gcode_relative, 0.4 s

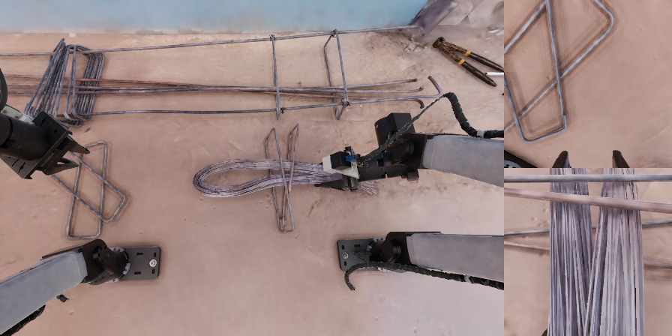R 189 -178 38, 0 82 -58, 100 0 0, 42. L 218 345 137, 9 -9 -99, 77 -62 12, 32. Camera 59 8 567, 28 -3 -96, -3 -100 3

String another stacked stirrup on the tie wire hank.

T1 G91 G1 X0.0 Y0.0 Z0.0 A0.0 B0.0 C0.0 S0.0
T2 G91 G1 X1.2 Y9.7 Z-36.6 A1.2 B0.8 C1.2 S31.8
